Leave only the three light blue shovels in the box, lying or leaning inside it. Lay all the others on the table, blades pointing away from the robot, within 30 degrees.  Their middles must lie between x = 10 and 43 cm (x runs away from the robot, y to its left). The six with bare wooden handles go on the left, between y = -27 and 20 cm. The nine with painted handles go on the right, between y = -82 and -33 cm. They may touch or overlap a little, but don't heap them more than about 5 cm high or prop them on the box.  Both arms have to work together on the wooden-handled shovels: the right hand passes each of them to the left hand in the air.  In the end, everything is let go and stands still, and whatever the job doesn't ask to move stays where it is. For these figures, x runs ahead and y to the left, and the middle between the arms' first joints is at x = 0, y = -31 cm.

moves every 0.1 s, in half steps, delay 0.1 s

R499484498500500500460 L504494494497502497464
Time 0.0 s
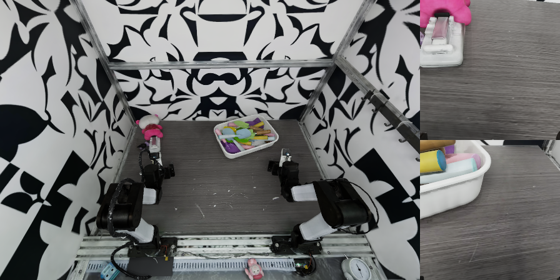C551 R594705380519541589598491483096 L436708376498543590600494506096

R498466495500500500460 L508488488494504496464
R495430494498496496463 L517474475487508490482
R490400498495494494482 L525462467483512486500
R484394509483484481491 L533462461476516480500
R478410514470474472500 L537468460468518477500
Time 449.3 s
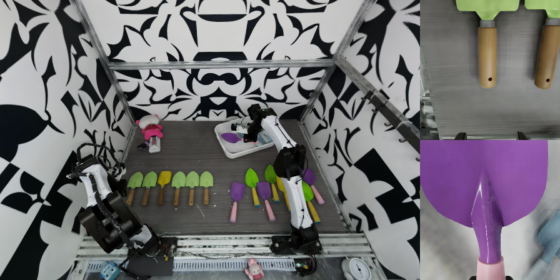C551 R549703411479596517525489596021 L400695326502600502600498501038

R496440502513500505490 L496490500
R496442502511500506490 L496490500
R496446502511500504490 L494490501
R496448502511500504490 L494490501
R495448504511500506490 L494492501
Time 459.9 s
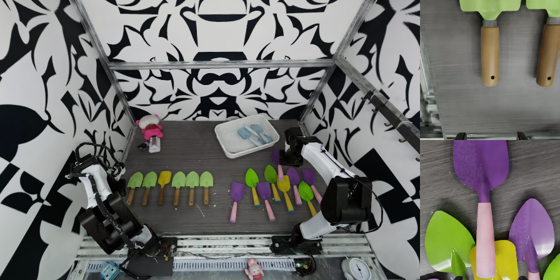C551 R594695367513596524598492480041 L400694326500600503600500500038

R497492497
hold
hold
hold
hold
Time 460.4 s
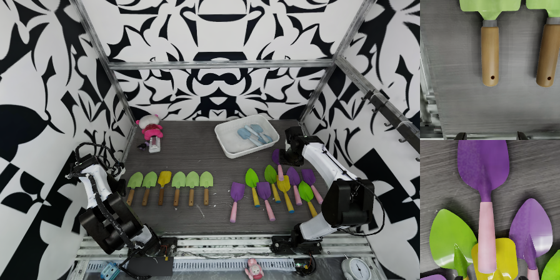C551 R594693367513596525598492480041 L400694326500600503600500500038

hold
hold
hold
hold
hold
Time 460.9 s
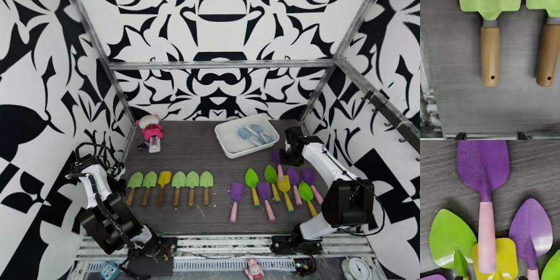C551 R594693367513596525598492480041 L400694326500600503600500500038

hold
hold
hold
hold
hold
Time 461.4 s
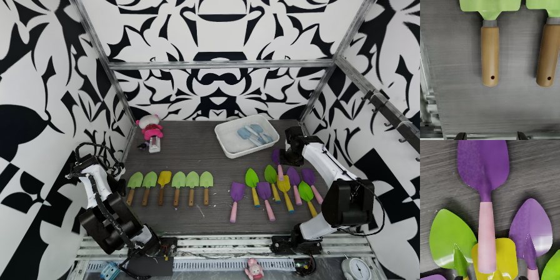C551 R594693367513596525598492480041 L400694326500600503600500500038

done
